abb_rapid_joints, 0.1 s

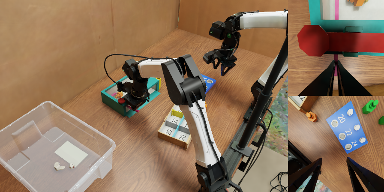R joints -12 78 59 -69 -5 -69, 223 -282 138, 4 8 -100, 84 -55 -1, 59. L joints -20 126 97 -50 -5 -16, 441 103 53, 21 2 -98, -7 -100 -3, 7. Camera -44 666 779, 46 -60 -66, -79 -61 0
T_ROB_R: MoveAbsJ [-11.9,77.7,58.8,-69.5,-5.3,-68.6], vmax, fine, tool0;
T_ROB_R: g_MoveTo 59.4;
T_ROB_L: MoveAbsJ [-20.2,125.6,96.7,-49.8,-5.1,-15.9], vmax, fine, tool0;
T_ROB_L: g_MoveTo 7.5;

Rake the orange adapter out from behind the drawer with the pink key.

T_ROB_R: g_MoveTo 59.7;
T_ROB_L: MoveAbsJ [-21.8,127.3,99.4,-51.3,-4.0,-18.2], vmax, fine, tool0;
T_ROB_L: g_MoveTo 0.0;
